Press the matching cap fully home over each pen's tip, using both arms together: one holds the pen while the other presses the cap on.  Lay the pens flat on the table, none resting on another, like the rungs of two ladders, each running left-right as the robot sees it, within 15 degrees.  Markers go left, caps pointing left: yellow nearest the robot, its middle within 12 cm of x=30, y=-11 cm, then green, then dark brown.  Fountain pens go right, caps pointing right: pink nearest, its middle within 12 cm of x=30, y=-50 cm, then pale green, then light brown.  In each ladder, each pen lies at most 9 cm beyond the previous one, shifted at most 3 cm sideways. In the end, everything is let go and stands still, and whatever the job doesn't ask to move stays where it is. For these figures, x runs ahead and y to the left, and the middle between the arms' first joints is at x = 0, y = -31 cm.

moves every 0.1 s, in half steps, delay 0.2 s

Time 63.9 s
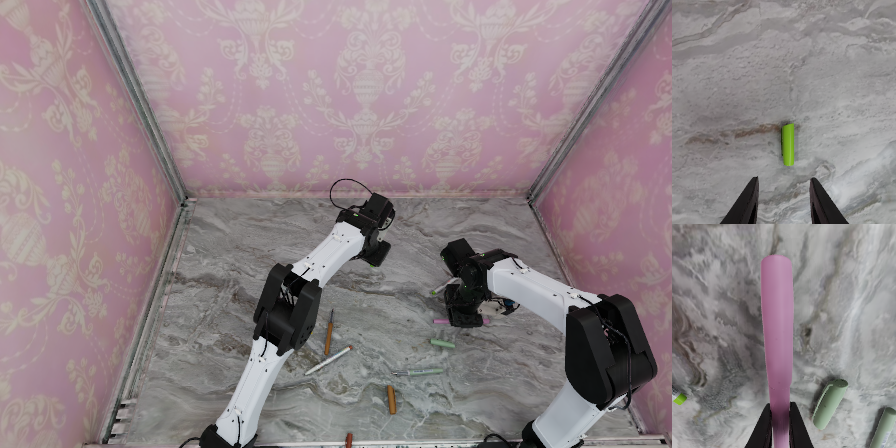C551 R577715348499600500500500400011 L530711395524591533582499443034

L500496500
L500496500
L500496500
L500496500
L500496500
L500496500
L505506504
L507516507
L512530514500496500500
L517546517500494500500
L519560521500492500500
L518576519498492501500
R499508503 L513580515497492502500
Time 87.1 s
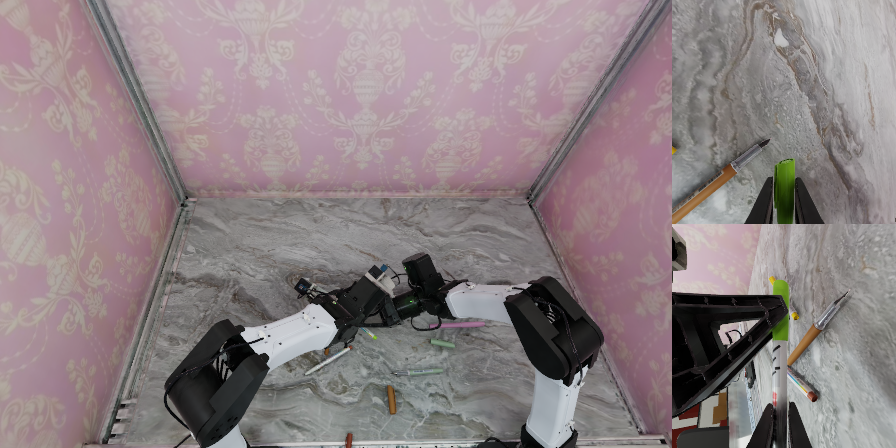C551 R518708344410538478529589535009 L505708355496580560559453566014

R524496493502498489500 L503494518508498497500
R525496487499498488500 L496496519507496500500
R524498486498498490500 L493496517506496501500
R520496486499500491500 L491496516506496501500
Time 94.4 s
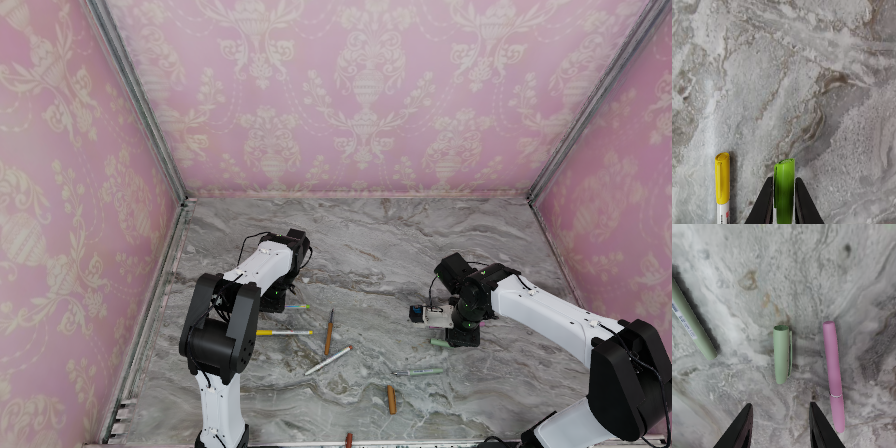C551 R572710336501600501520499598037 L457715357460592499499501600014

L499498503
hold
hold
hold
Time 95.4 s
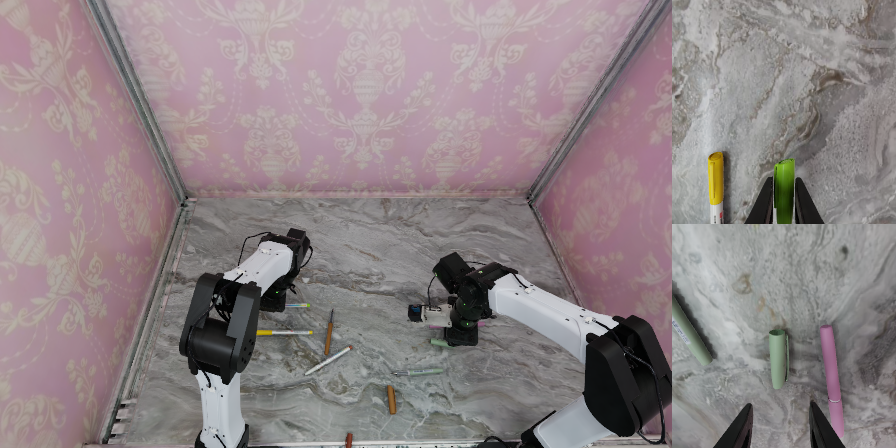C551 R572712337501600500521500598037 L457716358460592501499499600014

R488556496 L499536498
R489544498 L499522498
R489534498 L499512498
R491526494 L497508495
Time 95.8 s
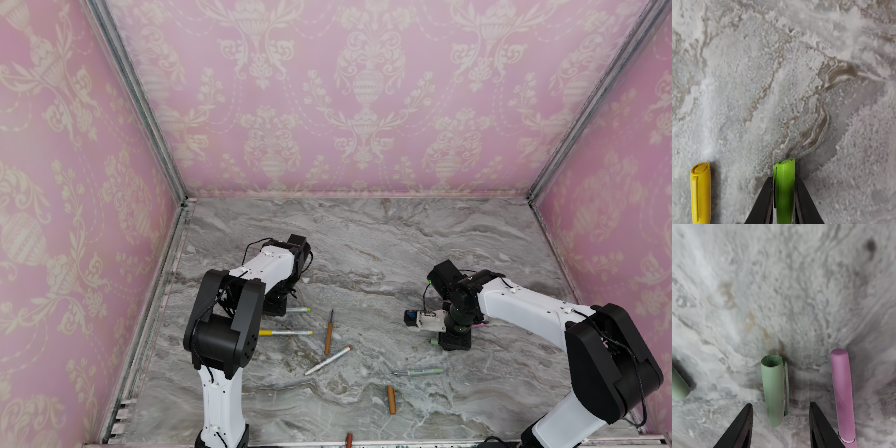C551 R571721338502600499522500598037 L457721358460592500499499600014

R493520493 L497508492
R495516489 L497508492498500501517
R495518489 L497508492498500501517
R495518489 L497488492498500501514
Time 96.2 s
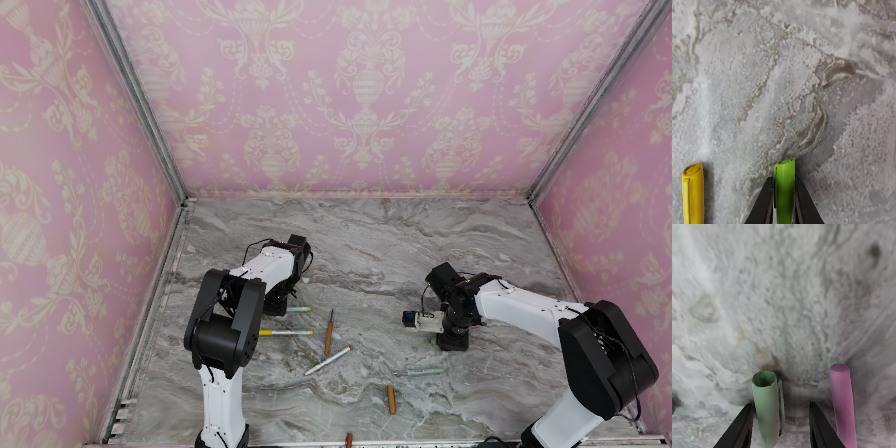C551 R571723338501600500522499598037 L457722359460592501499498600016

R495518489 L498468497
R495516489500496500494 L502440496
R495516489500496500494 L503412498
R495514489500496500487 L529408492503508498500
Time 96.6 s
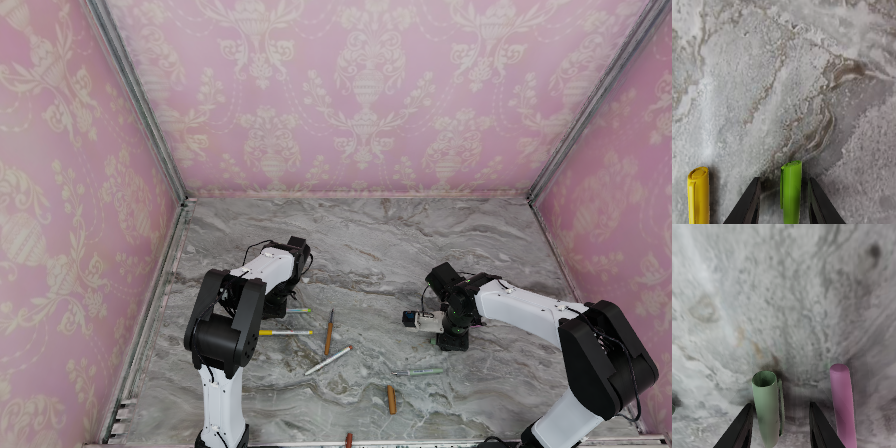C551 R571723338501600500522500598037 L457722358460592499499500600032

R495512493500498500487 L550414480505516497500
R497510495500498500487 L569436467501530494500
R498506494502498499487 L577454464500540493500
R498490494502498499489 L574468466500544490500
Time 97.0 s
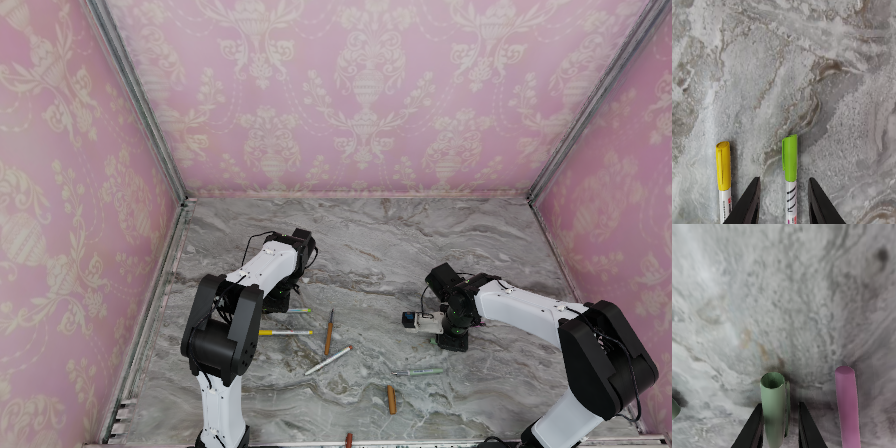C551 R570723338501600499522500598020 L461713357460592502505500600032

R498474494502498499490 L570480464498548487500
R498446494500498500494 L572484470497550485500
R498422494500498500494 L575486475497552482500
R502422492490508502494 L579488477497554482500
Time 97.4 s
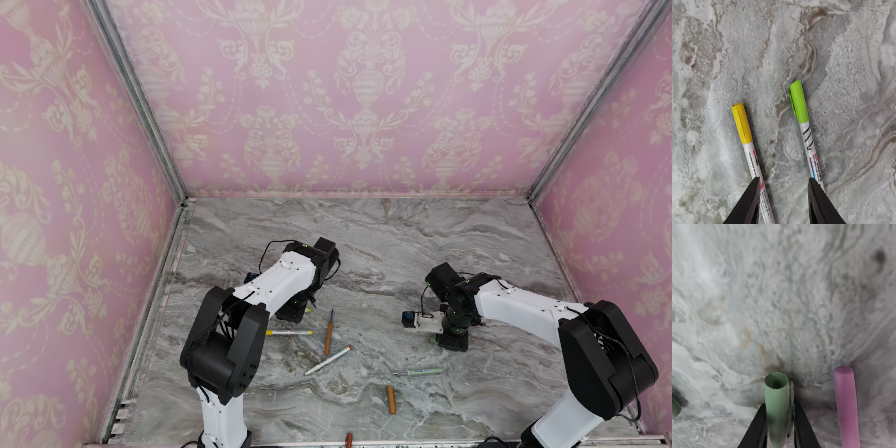C551 R570722338501600499522501598017 L472710351463592509528502596032

R509438484479518505504 L581488476497554482500
R516462474466528507500 L582488475497554482500
R523478470458534510500 L582486475496554481500
R523488467452534511500 L582486475496554481500
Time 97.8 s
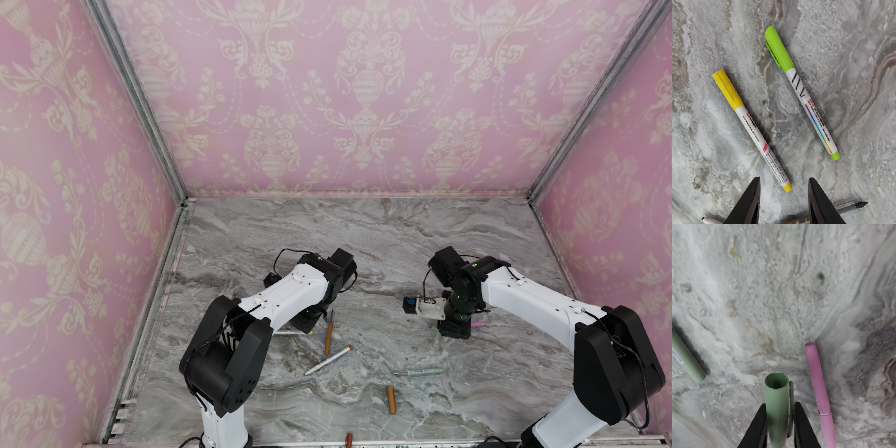C551 R569711341498600498526502596017 L483710347470594515553503585032

R518490466453534516500 L582486475495554482500
R514488468455534519500 L582486475495554482500
R512488468456534521500 L581486473493554483500
R511490470457534525500 L584486473493554483500
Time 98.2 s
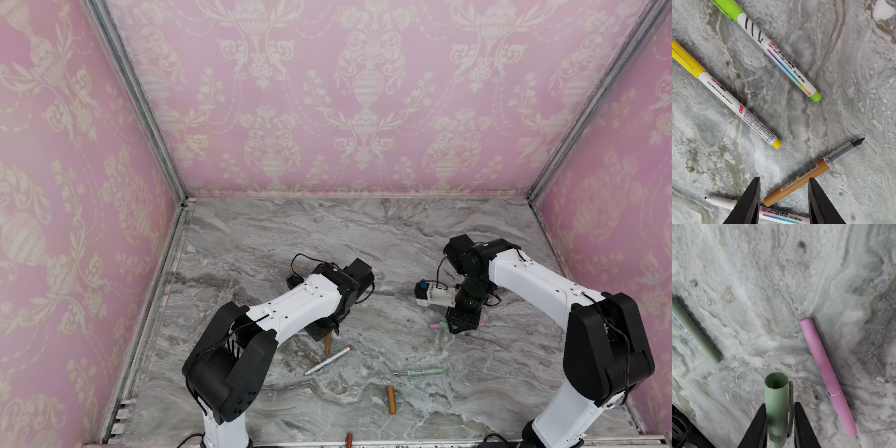C551 R574709341490598481543521588017 L494711343479596517574504568032

R509490472458534527500 L585484475493556483500
R508490473459534529500 L589484477493556483500
R506490474460534530500 L593484479491556484500
R505488475462534533500 L592488478491556487500
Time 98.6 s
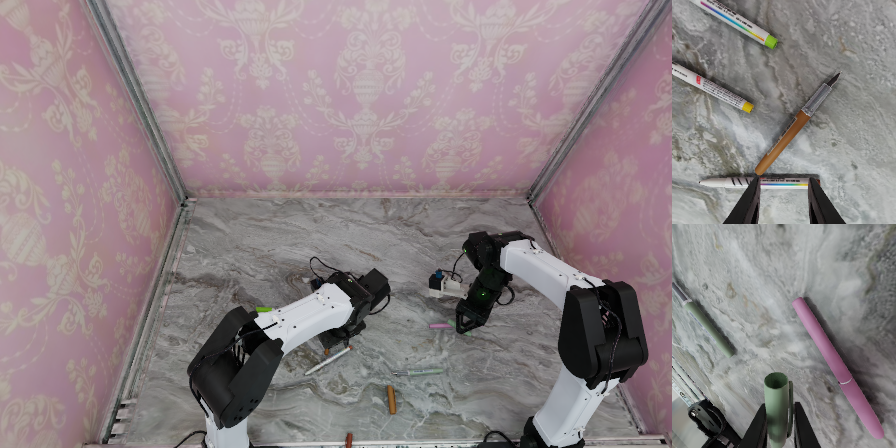C551 R578709341475591468556540572017 L503711338487598517589504545032

R503488476463534535500 L591492473489556488500
R501486477466532538500 L587492471488556489500
R501486480467532540500 L587490471488556489500
R502486482472526537500 L587490471487556492500
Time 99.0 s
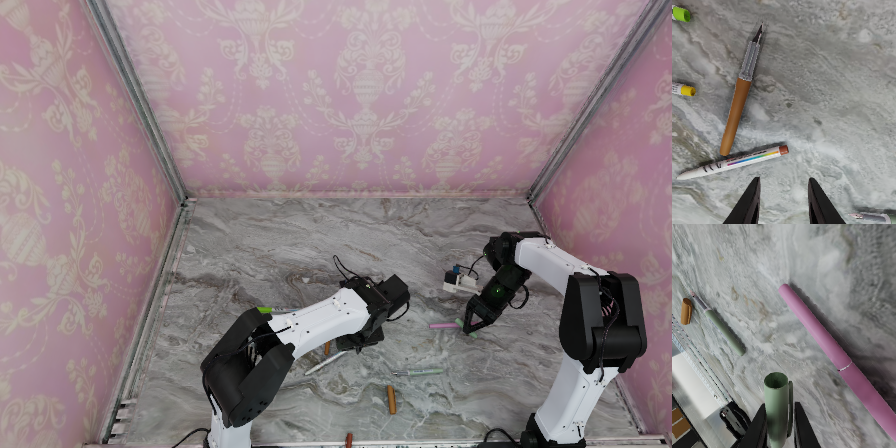C551 R582710340456582462562558553017 L515711334494599515598503519032

R504486481478520532500 L585490468485556493500
R495482479484510523500 L583490465487556495500
R488482479488504518500 L580490464487556495500
R484484477487500514500 L579490462486556497500
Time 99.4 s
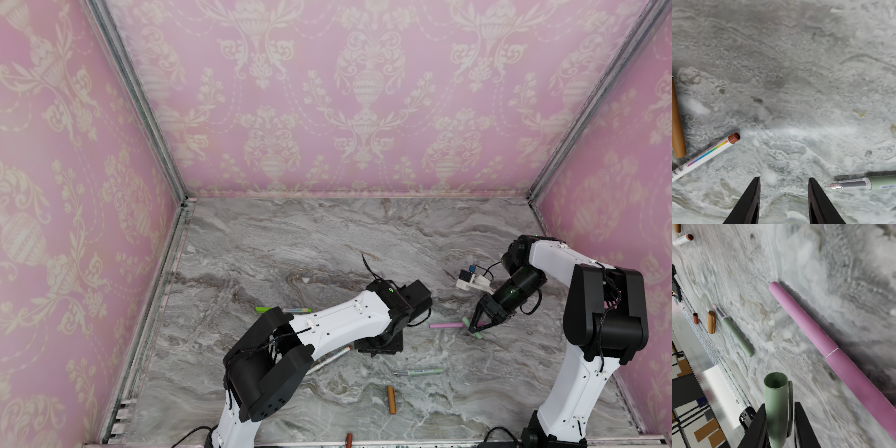C551 R586711341440571463560570538017 L527711331498599510600502491032

R484486477488500511500 L581490463486556497500
R486488476488500511500 L576490462486548497500
R487488478489500508500 L564490463489538498500
R488490479489500508500 L553490468491528497500
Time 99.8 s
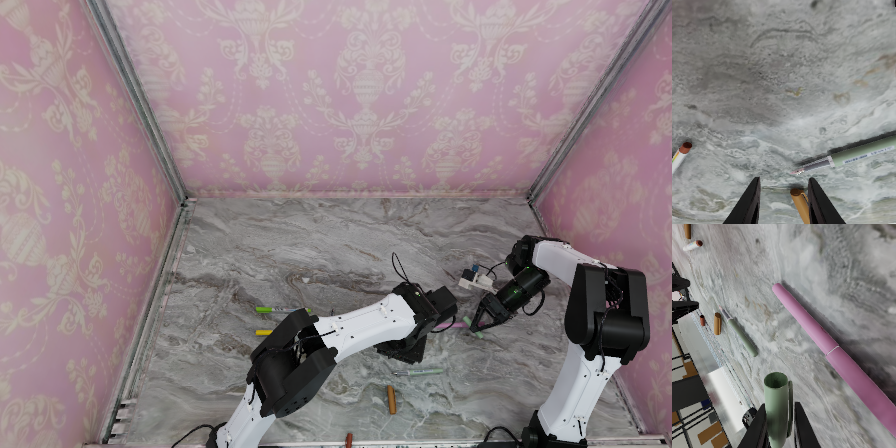C551 R586710341438569464559572537017 L539712327500600505593502464032

R491494484492500506500 L544490472491522497500
R495498489495500503500 L538490478492514496500
R498500494 L534490479495508496500
L531490481495506496500
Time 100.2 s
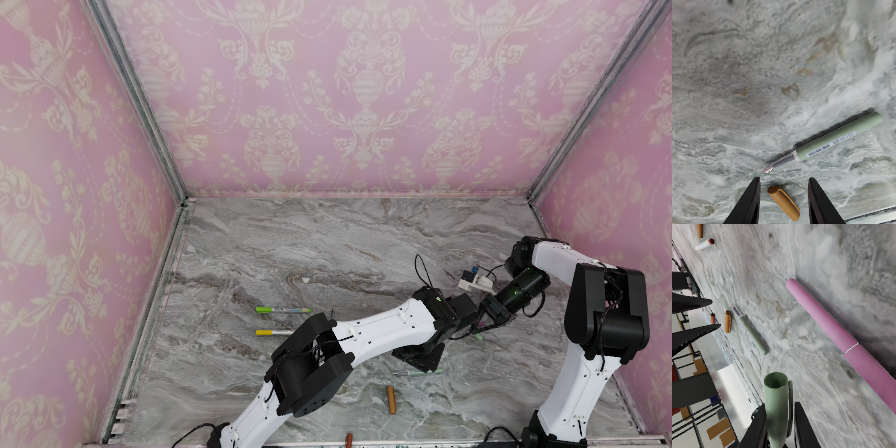C551 R584708339435566461556576534017 L546712323499600502587502451032

L531488481497504495500
L530490484495504493500
L530490484495502493500
L529490485495502493500
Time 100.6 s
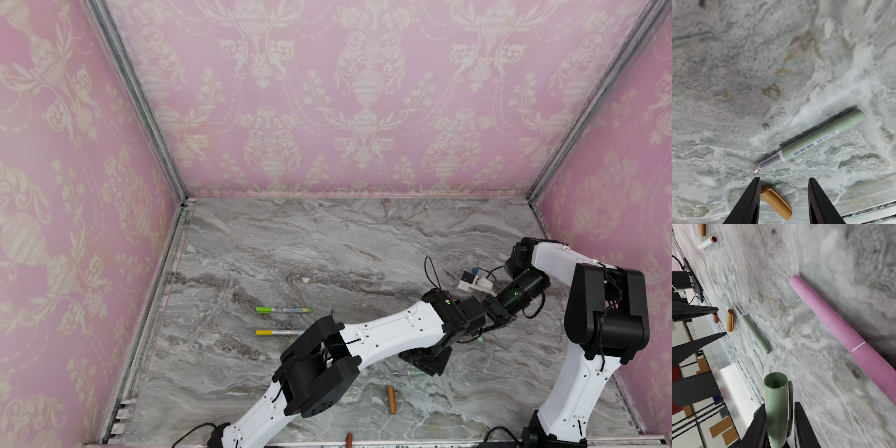C551 R584708338435565461556576533017 L549712322498600502585502448032

L525490487497536495500
L521490488497570495500
L518490490497600495500
L518490490497614495500
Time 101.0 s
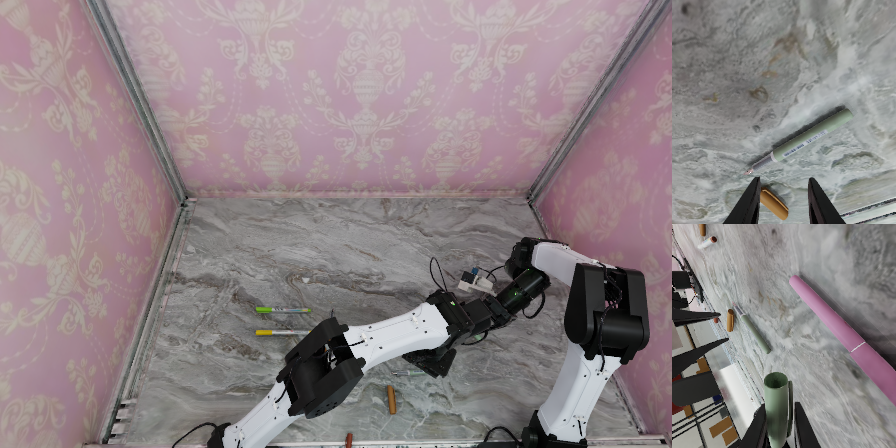C551 R584708338435565461556576533017 L551712321498600501581502442032

L518490490497622495500
L518490490497626495500
L517490493497592495500
L517490493498558494500
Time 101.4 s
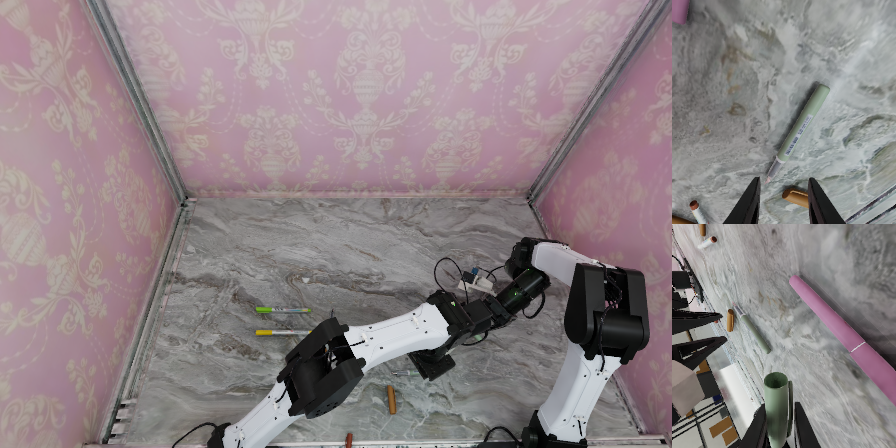C551 R584708338435565461556576533017 L551712321497600501541502409032

L519490492498530494500
L520490494497516492500
L520490494497508492500
L518490495497504492500
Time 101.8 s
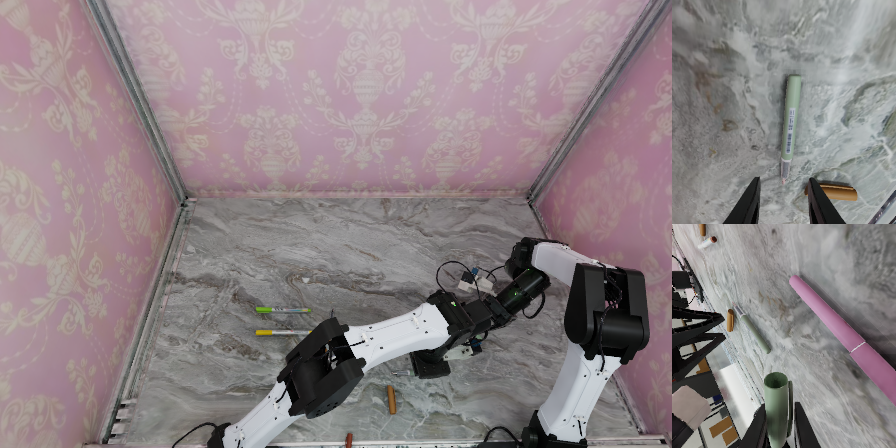C551 R584708338435565461556576533017 L551712321497600501513502401032

L517492493497502492500
L511494492
L508496494
L503496498
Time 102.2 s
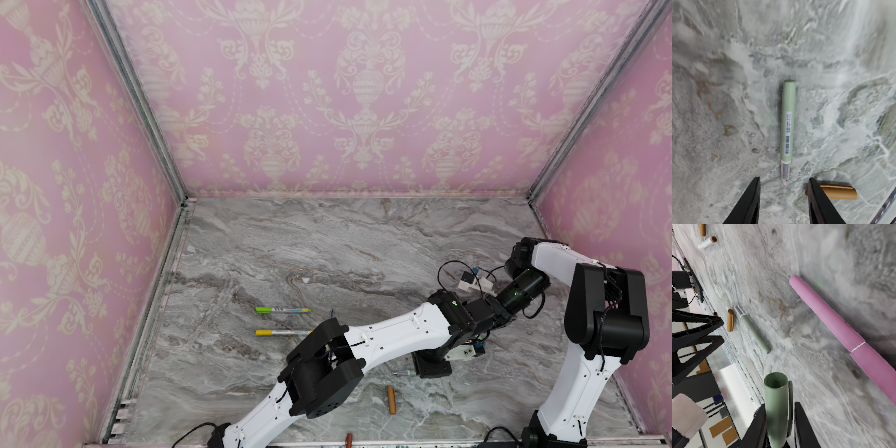C551 R584708338435565461556576533017 L552711320499600501510501400032

hold
hold
hold
hold
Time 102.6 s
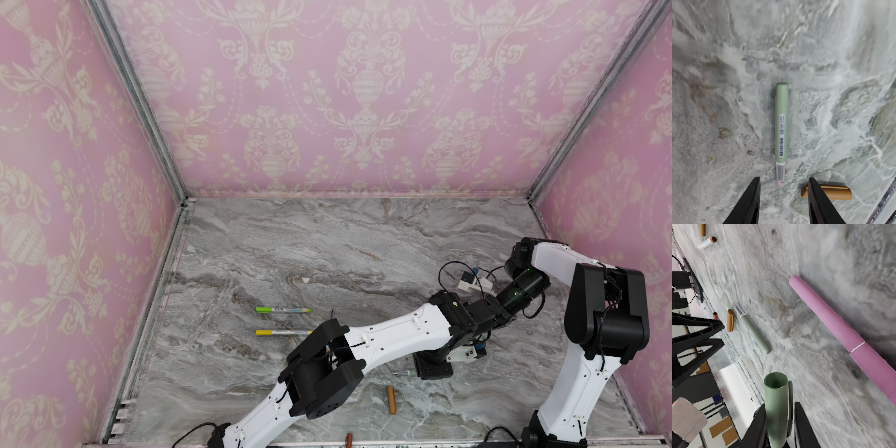C551 R584708338435565461556576533017 L553711319499600499509499400032

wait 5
L505512504
L512526506500502500500
L513546508
L515564507499504503500
L511572505
L504572502
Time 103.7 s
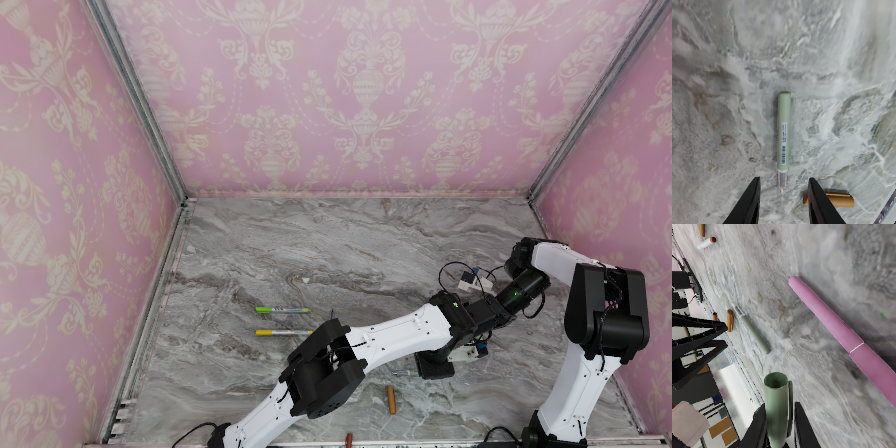C551 R584708338435565461556576533017 L555713320501600500509500400032

L498562501
L498552501
L497540499
L494536499
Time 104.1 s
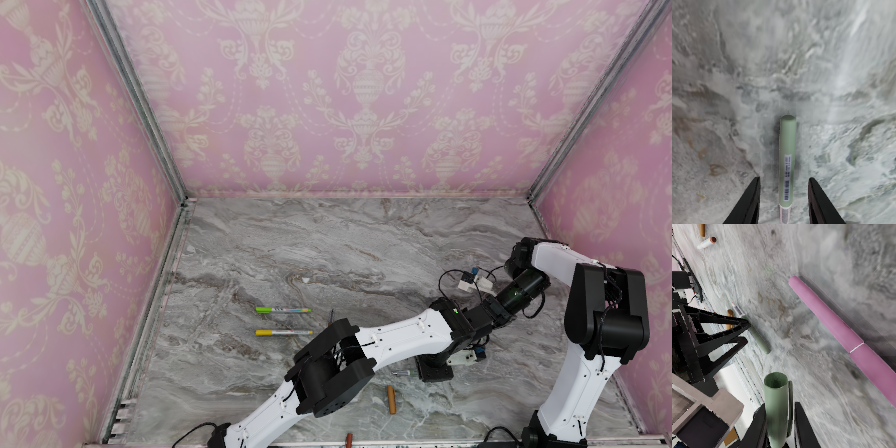C551 R584708338435565461556576533017 L556720321501600500509500400032

L492532498
L491532497499502506500
L491530497497502507500
L489528495497502507500
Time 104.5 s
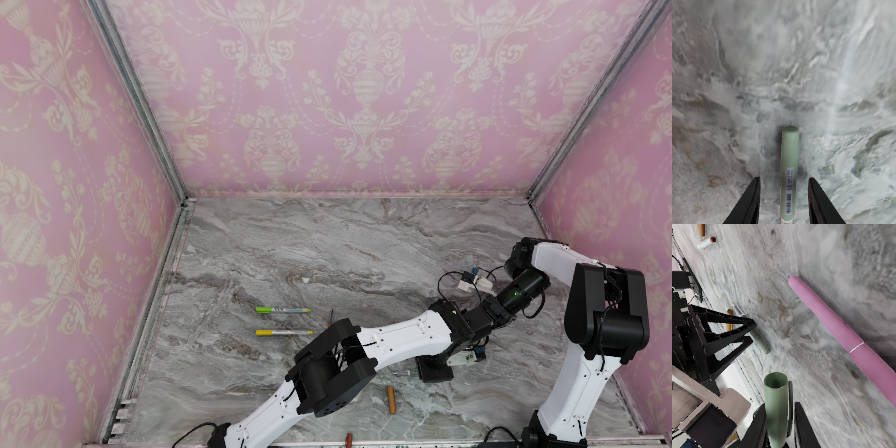C551 R584709338435565461556576533017 L557721321502600501509501400032

L491524497497502507494
L491522497497502507494
L491520497499502506487
L492512498499502506487
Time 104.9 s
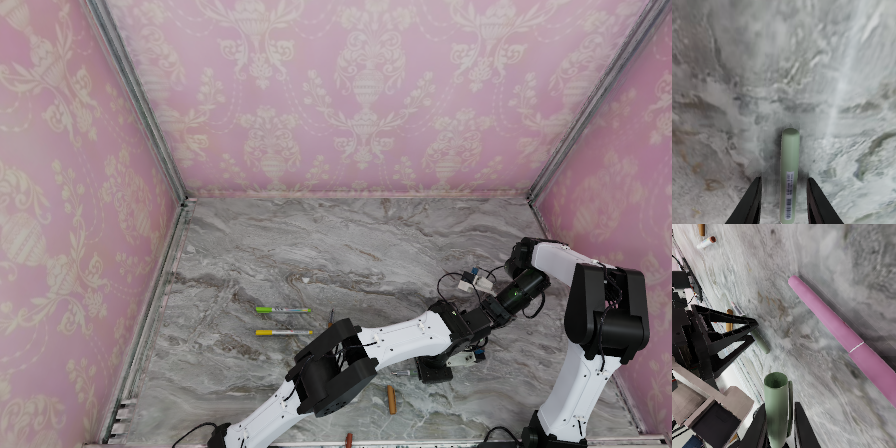C551 R584709338435565461556576533017 L556722321502600501509500400029

L493506500501500504488
L493502500501500504491
L491486501501500504493
L491470501501500504494
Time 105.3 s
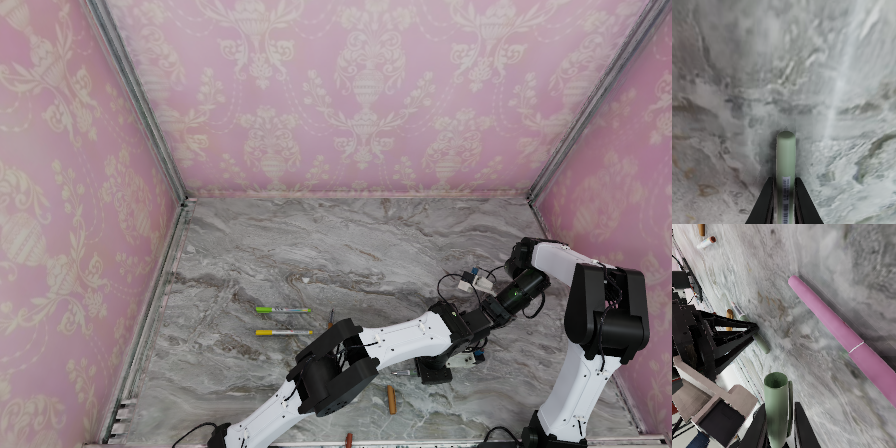C551 R584709338435565461556576533017 L556723320502600499508499400012

L491440501501500504495
L495414503501500502495
L487410509489490498504
L470418513477482499500
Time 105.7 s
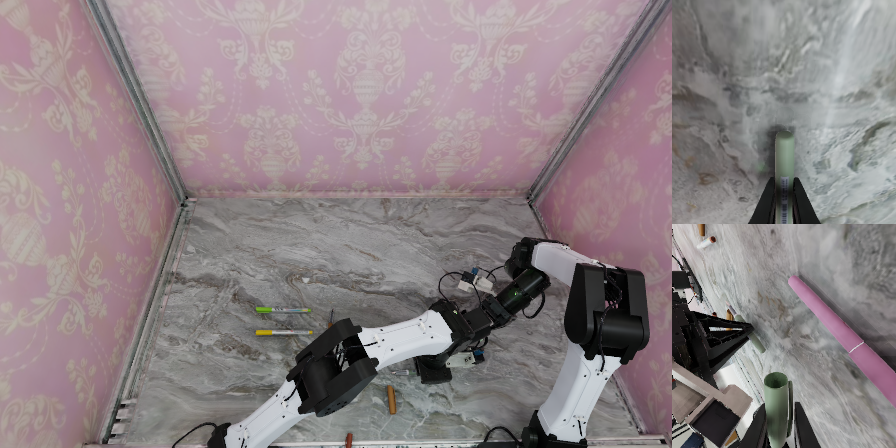C551 R584709338435565461556576533017 L556720320500600499508499400010

R496498483 L456440514464476498500
R494498467 L450454515456470496500
R482496449502508496500 L452466509453470491500
R471492445509518492500 L462470502450470488500
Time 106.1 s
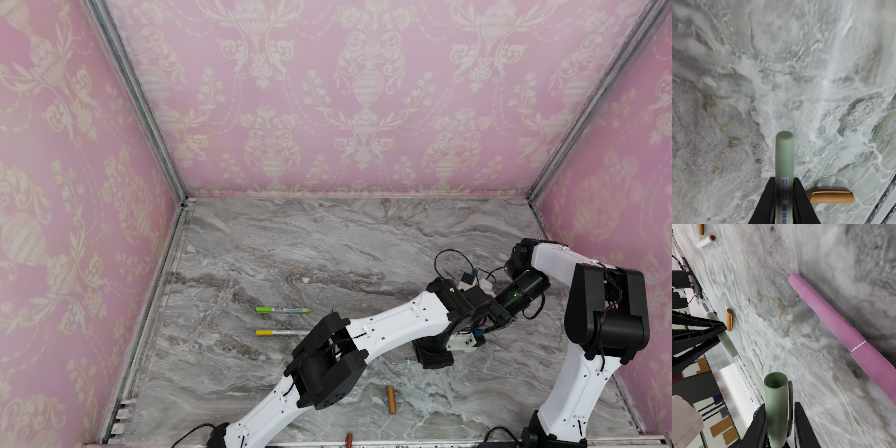C551 R584709337435564460556577532017 L553711324502599490515490402010

R458494456513530486500 L469472497451470483500
R451496475516542484500 L468476496450470484500
R444500497516550484500 L470478499450470481500
R441500507513556484500 L477470506452470477500
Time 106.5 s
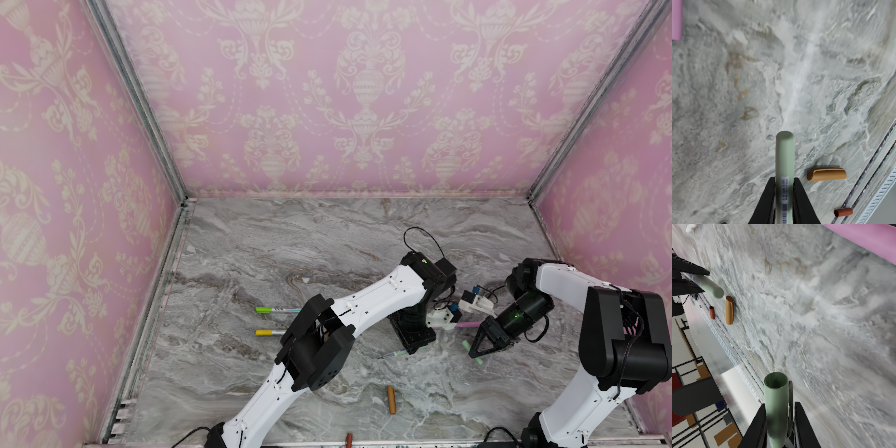C551 R580708324437569465563572529017 L546710328510595470530468410010

R437498515511558485500 L486472512453470474500
R435496518510560486500 L495472513453470471500
R436496523507562485500 L512476514452472470500
R439496525506562484500 L526480513452472470500
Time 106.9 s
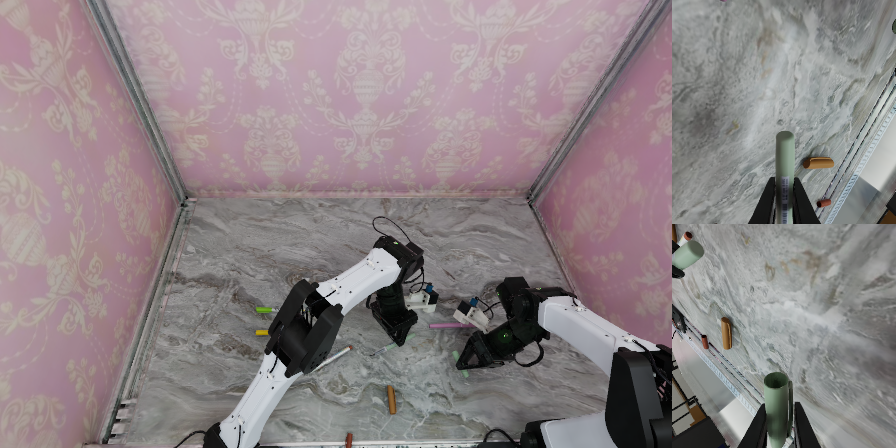C551 R572709318440578482576562518017 L541709333525585454540448425011

R440498529505564482500 L540478511453472467500
R441496531506566481500 L548468513455470463500
R441494534506568481500 L554460514458468461500
R439492535506570481500 L559458518460466460500
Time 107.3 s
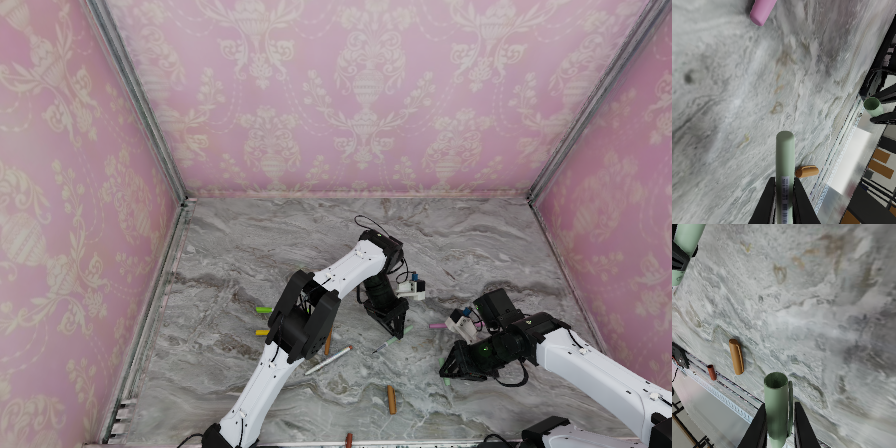C551 R562709315447585495585553501017 L542712337541571443543430443011

R439490538506572484500 L562458523462464456500
R434484538507572485500 L561464521462464456500
R428478543508572487500 L565470523463468457500
R426476541508568490500 L568462528470472460500
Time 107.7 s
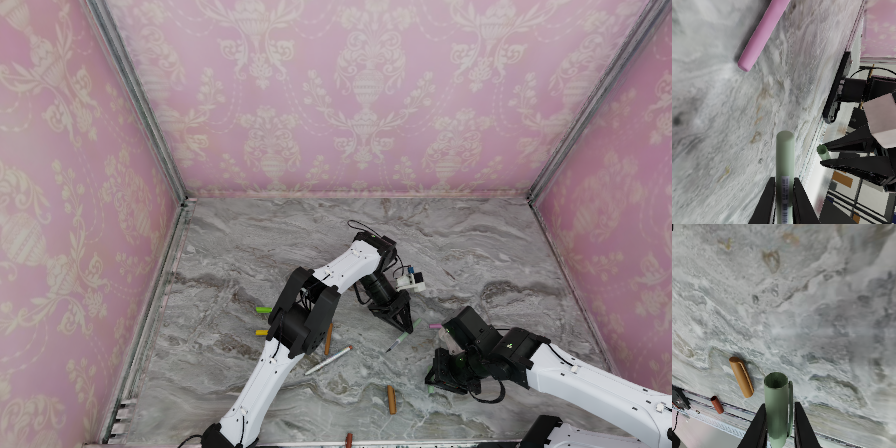C551 R554711311461592503590539478017 L549711340560553440538415462011

R444478542509556496500 L559454529480480465500
R453480538509544499500 L538458513486488473500
R458482531510534500500 L520460501489494481500
R453482528508524502500 L510462493493496486500
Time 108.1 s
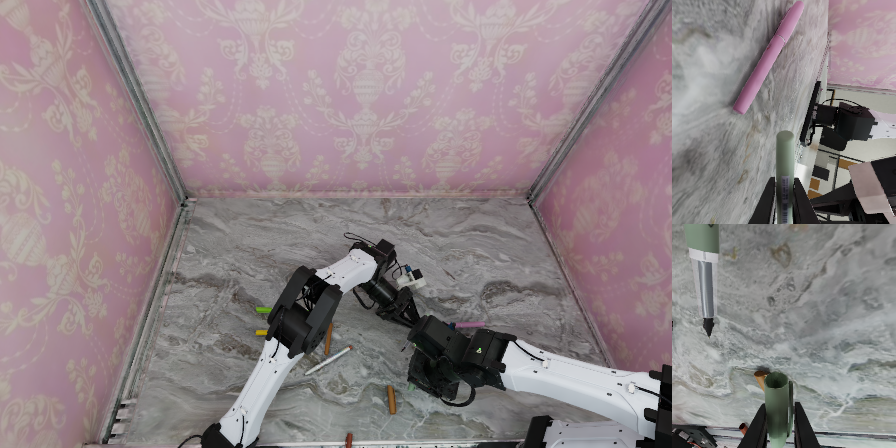C551 R546710312472595510585530456017 L556712343574538444531408478011

R455484526509520503500 L509454492497498485500
R461484525508516504500 L509446492499500484500
R467486523508512504500 L511436495500500483500
R473484528509510506500 L513428498502502482500
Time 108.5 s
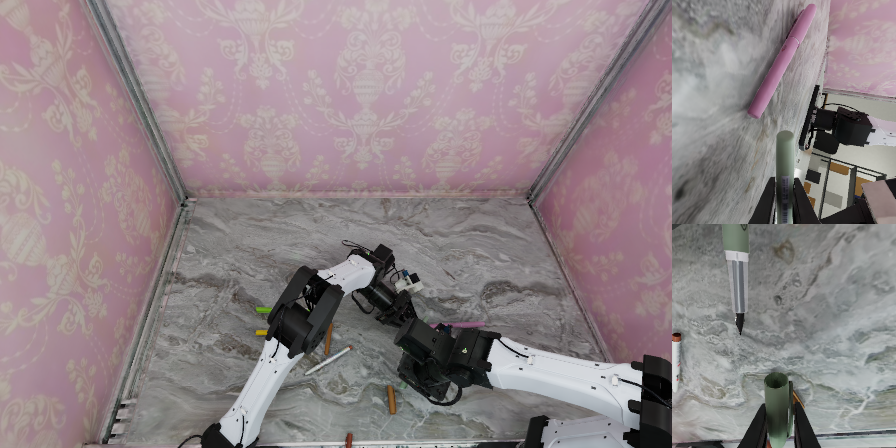C551 R542710313476596513581527447017 L555715342575536444532407484011

R480484534509506506500 L512428496503502483500
R483484539511504505500 L510430498503502483500
R483484539511504505500 L510430498503502483500
R482486534512502506500 L510436498503502486500
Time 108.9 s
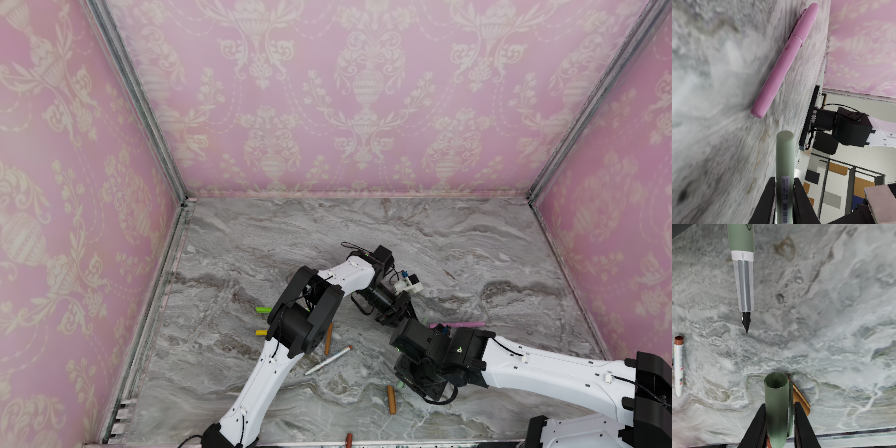C551 R541710313477596513579526445017 L556715342576535444531406484011

R482486530512502506500 L508454497502502489500
R481486528512500506500 L505478497
R481486528512500506500 L502498499
R481486528510500508500 L499504503
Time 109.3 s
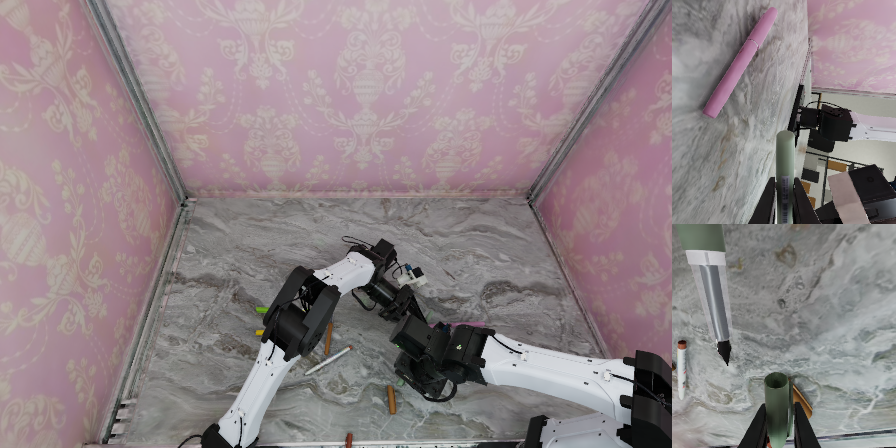C551 R541710314477597513579526444017 L557707342577530444525405483011

R479486526510502508500 L499506503
R483490521507502507500 L499506503
R487494514505500504500 L499506503
R495498506 L499506503
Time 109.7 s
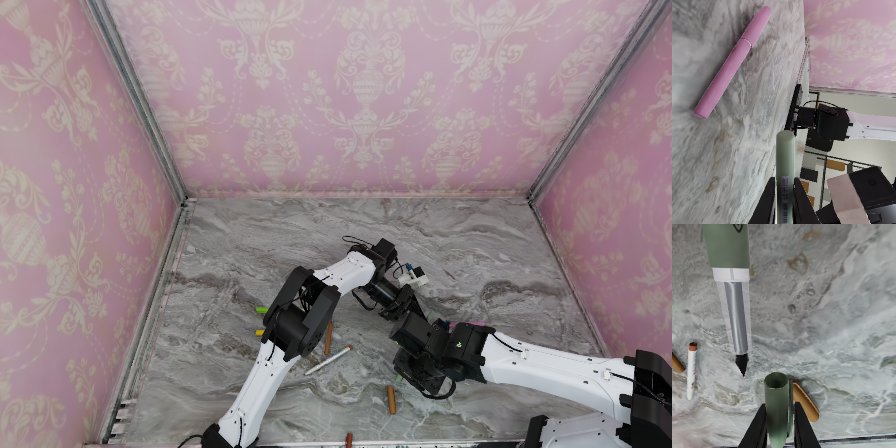C551 R540709316476596516578529444017 L557706341577530444524404483011

R497498502 L499506503
L499508503
L498508501
L498508501
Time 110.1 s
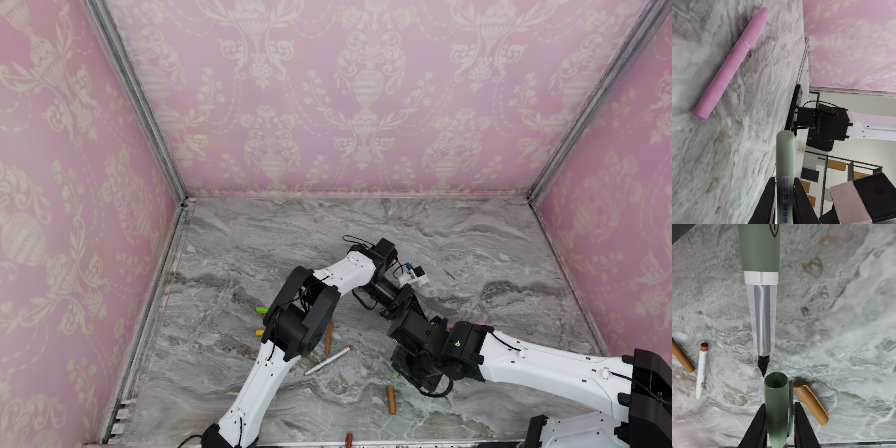C551 R539708318475595518578531445017 L557706341577530444524404482011

L498508501
R501498502 L500510500
R502496503 L502512499
R500496500 L500512500
R499500496 L500512500
R504502495 L499512498
R505504497 L499512498
R507502500 L499512498
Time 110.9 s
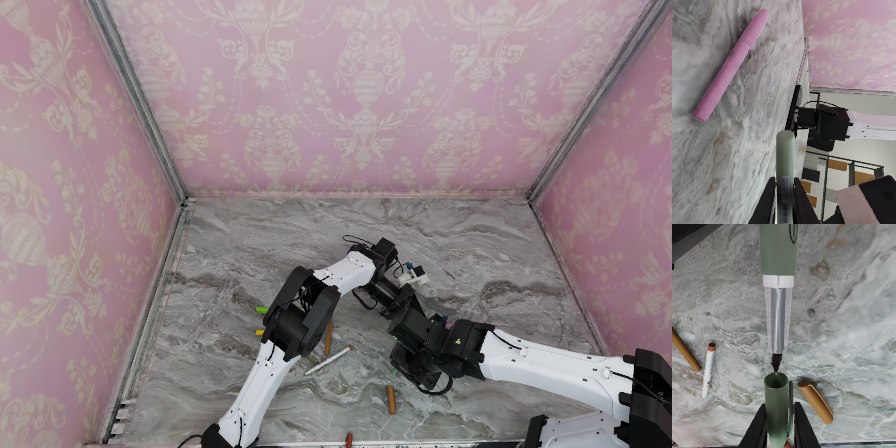C551 R538707319474595519577532445017 L557706342578530444523404482011

R511502502 L499512498
R508502502 L499512498
R509504499 L498512497496498505500
R507504495 L497512495495498506500
R505502497 L497510495495500506500
